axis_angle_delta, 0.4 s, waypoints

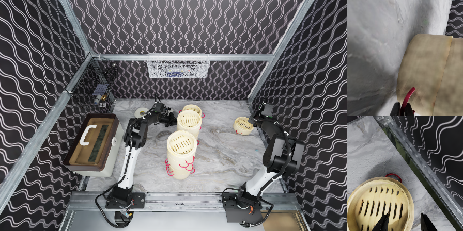R 446 -489 125, 55 -36 -75, -56 -83 -2, 37. L 502 21 25, 8 -88 -47, 7 -47 88, 7. Camera -115 57 895, 62 0 -79, 0 -100 0

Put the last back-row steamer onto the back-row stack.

right position: 0.5 -1.7 -6.4; rotation: -0.24 0.53 -0.81 2.2; gripper: 4.0
left position: 0.0 0.0 0.0; rotation: -0.95 -0.30 0.03 0.1; gripper: 0.5
